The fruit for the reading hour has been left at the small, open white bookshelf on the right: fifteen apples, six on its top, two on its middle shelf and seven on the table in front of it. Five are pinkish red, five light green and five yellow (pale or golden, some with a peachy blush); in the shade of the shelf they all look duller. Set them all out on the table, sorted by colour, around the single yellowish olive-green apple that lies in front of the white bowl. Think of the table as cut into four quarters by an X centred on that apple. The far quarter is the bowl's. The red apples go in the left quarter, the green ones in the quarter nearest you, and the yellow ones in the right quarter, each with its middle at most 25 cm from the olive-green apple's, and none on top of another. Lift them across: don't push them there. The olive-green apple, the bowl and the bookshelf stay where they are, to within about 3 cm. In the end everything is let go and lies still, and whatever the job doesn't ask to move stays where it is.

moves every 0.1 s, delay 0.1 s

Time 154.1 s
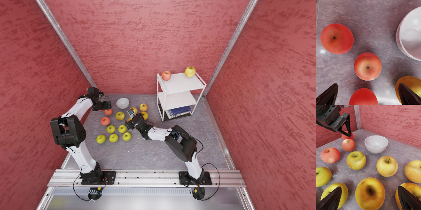C550 R452670358439536571576500565091 L390673383492590542599502515090

R505515493496502496500 L503509493495499498500
R504513494496501497500 L502508496497499498500
R504511495497501498500 L502508498497499498500
R503509495497501498500 L502507498498499498500
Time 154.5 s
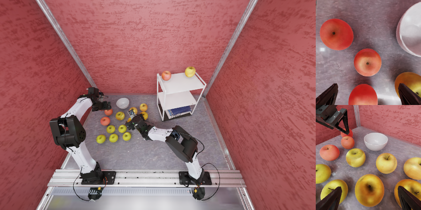C550 R452671357440539570576499565091 L390673382493591540599501515090

R503509495497501498500 L502507498498499498500
R502508495497501498500 L501507498498499499500
R502508496497501498500 L501507498498499499500
R502508496497501498500 L501507498498499499500
R502507496498501498500 L502507498498499498500
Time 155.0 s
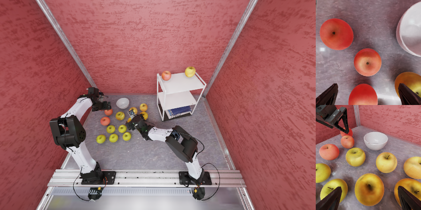C550 R453672357441539570576499565091 L390673382493592540599501515090

R502507496 L502507498498499498500
R502507496 L502507498498499498500
R502507496 L501507498
R502507496 L501507498
R502507496 L501507498
R502507496 L501507498
R502507496 L501507498
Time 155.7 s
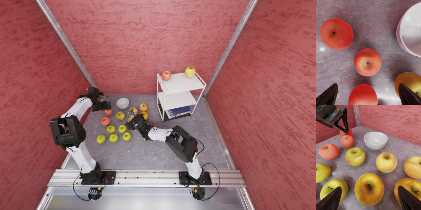C550 R453672357441539570576499565091 L390673382493592540599501516090

R502506496 L501507498
R501503498 L501507498
L501506499
L501506499
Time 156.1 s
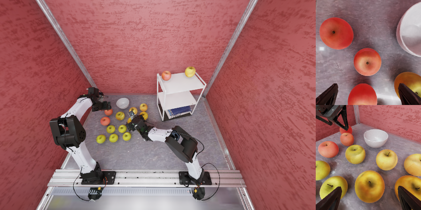C550 R453674356442541570576499564091 L390673381493592539599501516090

L500506499
L500506499
L500506499
L500506499
L500506499
L500506499
R504494499500501501494 L508506495498502500500
R509489498500501501494 L515505491498504500500
